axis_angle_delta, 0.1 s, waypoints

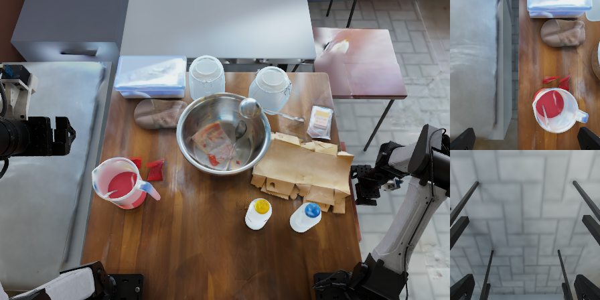R 317 -454 -200, -1 12 -99, -100 2 1, 93. L 271 356 325, 48 0 -88, 0 -100 0, 95. Camera -2 24 861, 41 -2 -91, -1 -100 1

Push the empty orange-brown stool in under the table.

right position: 0.5 3.1 -0.5; rotation: 0.78 -0.37 0.50 3.8; gripper: 9.4
left position: 0.0 0.0 0.0
